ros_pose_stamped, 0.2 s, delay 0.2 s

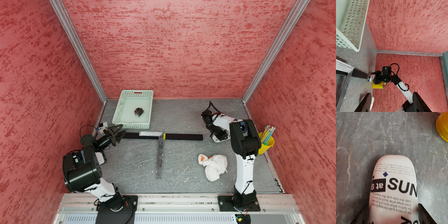R 392 -316 33, 11 -64 -77, -92 -36 17, 64. L 336 306 188, 70 -72 0, 1 1 100, 54. Camera -118 47 899, 63 0 -78, 0 -100 0
right_pose: {position: {x: 0.3920, y: -0.3165, z: 0.0327}, orientation: {x: 0.791, y: -0.506, z: 0.230, w: 0.254}}
right_gripper: {position: 0.0642}
left_pose: {position: {x: 0.3361, y: 0.3063, z: 0.1883}, orientation: {x: 0.654, y: 0.270, z: 0.261, w: 0.656}}
left_gripper: {position: 0.0544}

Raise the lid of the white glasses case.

right_pose: {position: {x: 0.4042, y: -0.3099, z: 0.0468}, orientation: {x: 0.859, y: -0.344, z: 0.228, w: 0.304}}
right_gripper: {position: 0.0609}
left_pose: {position: {x: 0.3361, y: 0.3063, z: 0.1880}, orientation: {x: 0.654, y: 0.270, z: 0.261, w: 0.656}}
left_gripper: {position: 0.0551}
